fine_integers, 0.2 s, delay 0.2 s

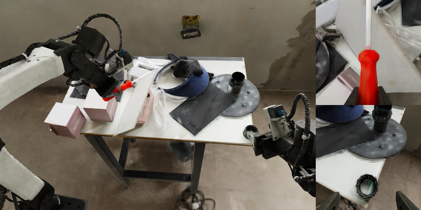R 317 -245 72, 74 40 -55, 47 -88 0, 74. L 363 223 151, 30 -27 -92, -68 -74 -1, 25. Camera -58 -43 710, 55 17 -82, 18 -98 -9
31673,-24494,7210,-24964,-6284,-13526,7406,36291,22305,15143,27413,-10714,5761,2526

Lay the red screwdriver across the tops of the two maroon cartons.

31673,-24494,7210,-24964,-6284,-13526,7366,34091,27707,16392,26432,-11932,6061,1490
